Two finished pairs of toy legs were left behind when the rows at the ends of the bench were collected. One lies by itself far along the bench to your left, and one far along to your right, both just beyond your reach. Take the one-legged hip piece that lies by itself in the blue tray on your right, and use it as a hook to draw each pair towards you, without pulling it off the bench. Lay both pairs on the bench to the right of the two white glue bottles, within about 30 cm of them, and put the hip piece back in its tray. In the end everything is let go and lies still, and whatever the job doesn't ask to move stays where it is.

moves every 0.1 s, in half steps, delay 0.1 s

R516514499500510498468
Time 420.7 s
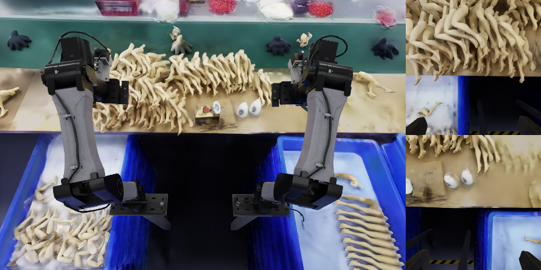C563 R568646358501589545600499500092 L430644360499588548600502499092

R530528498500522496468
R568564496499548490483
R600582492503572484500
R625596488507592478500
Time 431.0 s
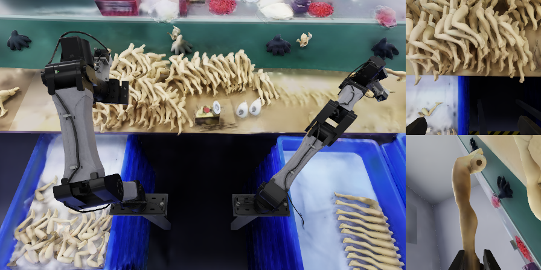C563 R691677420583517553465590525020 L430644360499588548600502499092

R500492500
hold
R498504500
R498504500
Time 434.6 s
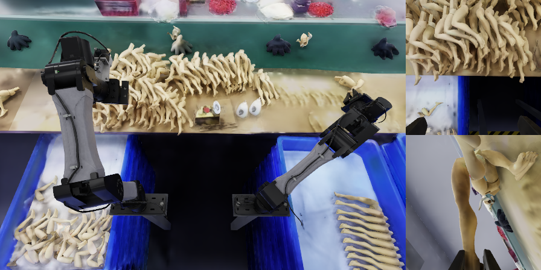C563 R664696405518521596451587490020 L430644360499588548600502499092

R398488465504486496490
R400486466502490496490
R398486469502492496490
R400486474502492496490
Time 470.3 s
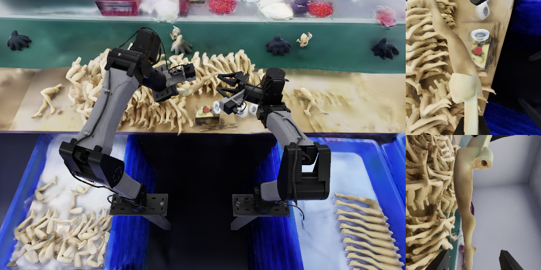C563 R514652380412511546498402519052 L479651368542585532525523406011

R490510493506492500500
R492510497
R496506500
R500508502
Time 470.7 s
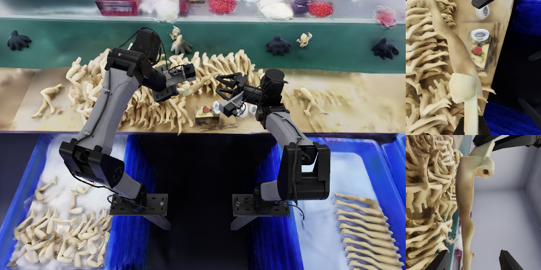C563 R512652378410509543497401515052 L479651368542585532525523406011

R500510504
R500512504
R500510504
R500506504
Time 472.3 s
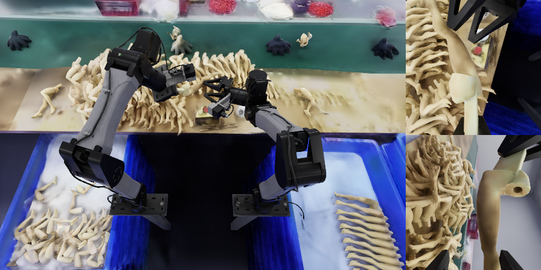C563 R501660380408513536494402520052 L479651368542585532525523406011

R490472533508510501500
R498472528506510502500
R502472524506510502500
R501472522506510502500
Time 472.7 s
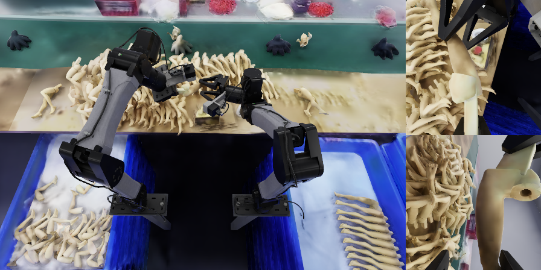C563 R498660382408513537493402519052 L479651368541585532525523406011

R501472522506508502500
R501472520504508502500
R501474516504506504500
R501486510
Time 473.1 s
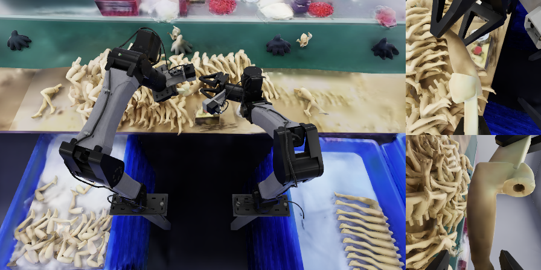C563 R498658384409512539494402517052 L479651368541585532525523406011

R500494504
hold
hold
hold
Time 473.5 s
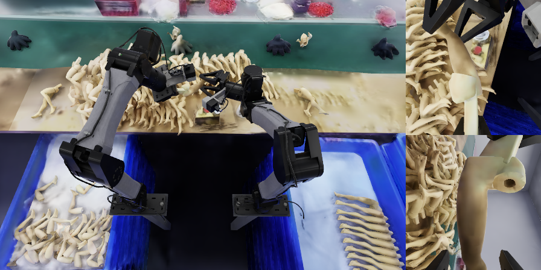C563 R499657385409511541495402517052 L479651368541585532525523406011

hold
R500500500500500500460
R500500500500500500460
R500500500500500498467
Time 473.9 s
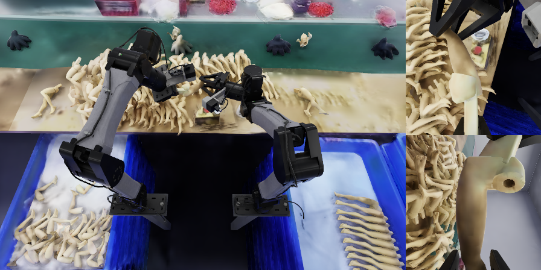C563 R499657385409511541495402517028 L479651368541585532525523406011

R500500500500500500478
R500500500498500500478
R500500500498500500478
hold
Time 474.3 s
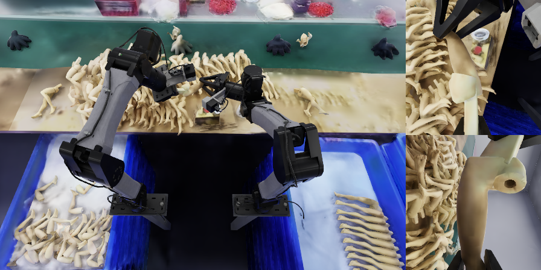C563 R499657385409511541495401516022 L479651368541585532525523406011

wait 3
L500500500500500500540
L500500500500500500540
L500500500500500500533
R502504498 L500500500500500500507
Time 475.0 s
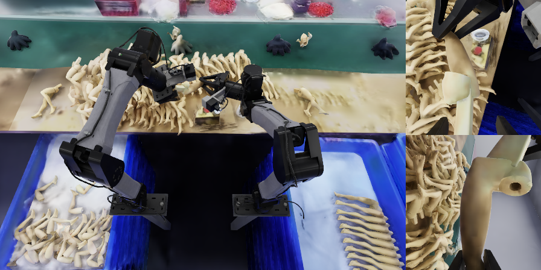C563 R498656385409511541496402517021 L479651368542585532525523406051

R502506498
R502508498
R502506498
R502506498
R502506498 L492486495
R502506498 L485474491
R502506498 L455454493502492500500
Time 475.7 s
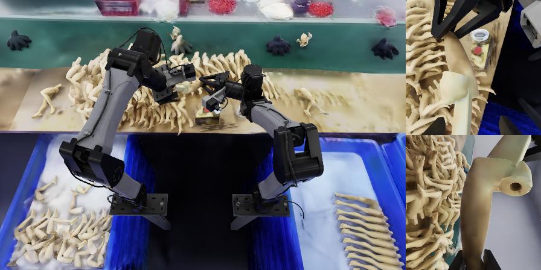C563 R498656385409511541496402517021 L479651368542585531525522406056

R502504498 L428438501504484498500
R520502497494508500490 L383450520508466495500
R538500496488514505490 L360472533506456494500
R577496489471534512490 L346494540507450492500
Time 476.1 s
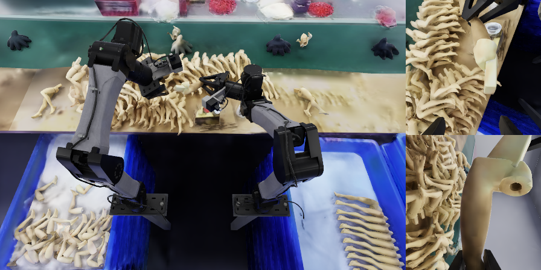C563 R499657385410512541495402518021 L467644371539584538537524410056

R615484485459552521490 L344498542509448491500
R639480481454564531490 L345500544515450491500
R645490483448570537490 L343494552521450491500
R643516485445572542490 L339494556525450490500
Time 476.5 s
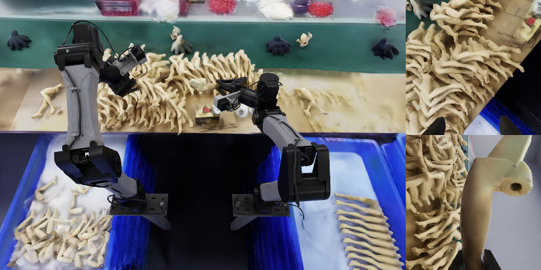C563 R516656382421514560510406534021 L440646376529582549564521426056

R643532487443574546490 L337494559525448490500
R643542483445576550490 L333498559525448490500
R645544481449578551490 L329496557527448488500
R643548477453578553490 L325494549527448490500
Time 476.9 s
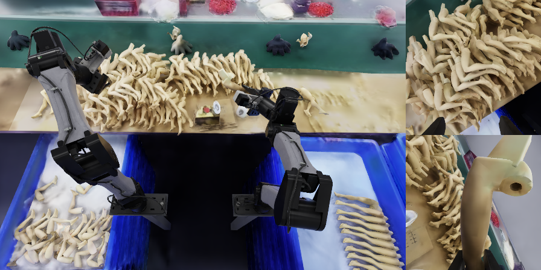C563 R539662380446520582542423547021 L413648382516577562583523449056

R643550475457580553490 L323492545529450490500
R642554469461580553490 L320488540532452492500
R642556465465582552490 L318482538534452494500
R640556459469584552490 L314476534538452498500
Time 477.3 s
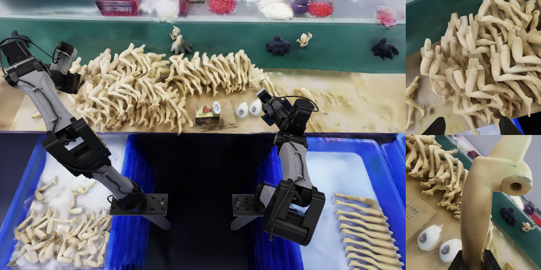C563 R562670376476531592576446537021 L386654386504572569595519475056

R637556453473584552490 L312472532538452500500
R635554445475584552490 L311478528540454501500
R632552439479586549490 L309486524538454502500
R628554436479586549490 L315504522538456502500
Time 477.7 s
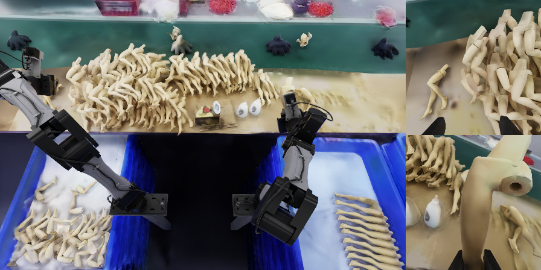C563 R584680369507544590596471507021 L359659388490565576599515500056

R626558432481588549490 L319516522538456504500
R626558428481590549490 L339538526534456504500
R626546428485590545490 L354556531532456506500
R626532428488590539490 L388584535526458506500
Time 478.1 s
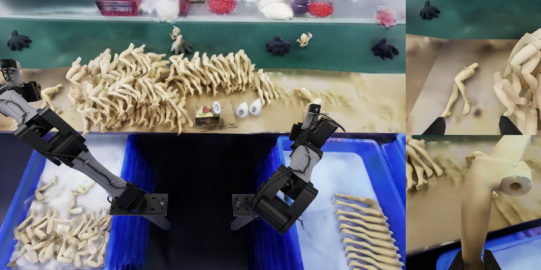C563 R602692358529562573594494467020 L335670391477557579597509522056

R623528426490592535490 L414612534520458507500
R619534422488592535490 L452624529514462507500
R617542420488594535490 L478616531511464511500
R615550420488596533490 L492574531511472515500
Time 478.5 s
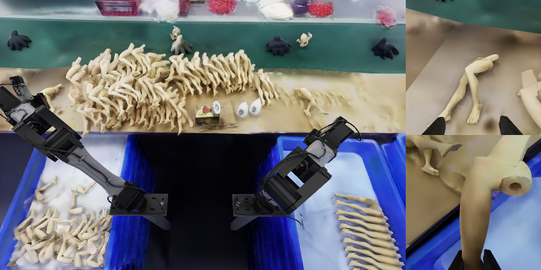C563 R619701346542576549571506430020 L329695393468557576593503537056

R611558419486596531490 L490534525511476519500
R607572423486596529490 L471494514513480521500
R607582423486598527490 L462474504513482519500
R598600430483594523490 L458470501511484515500
